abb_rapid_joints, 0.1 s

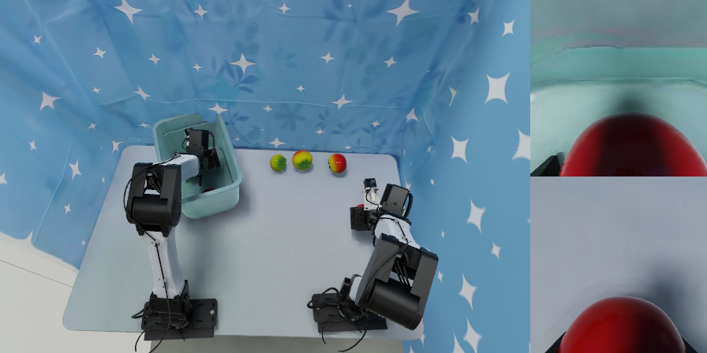R joints -27 75 27 -14 -14 -24, 261 -320 29, 51 0 -86, 0 -100 0, 68. L joints -6 121 73 -8 -14 -18, 500 215 18, 57 19 -80, 28 -96 -2, 86. Camera -121 -13 915, 52 0 -85, -4 -100 -2
T_ROB_R: MoveAbsJ [-27.4,75.4,27.1,-13.8,-13.5,-24.2], vmax, fine, tool0;
T_ROB_R: g_MoveTo 68.0;
T_ROB_L: MoveAbsJ [-6.4,120.7,73.1,-8.2,-14.3,-18.4], vmax, fine, tool0;
T_ROB_L: g_MoveTo 86.4;

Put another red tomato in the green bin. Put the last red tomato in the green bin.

T_ROB_R: MoveAbsJ [-27.2,74.4,27.4,-15.1,-13.2,-24.1], vmax, fine, tool0;
T_ROB_R: g_MoveTo 62.0;
T_ROB_L: MoveAbsJ [-6.9,119.3,72.9,-5.6,-14.0,-18.5], vmax, fine, tool0;
T_ROB_L: g_MoveTo 87.5;
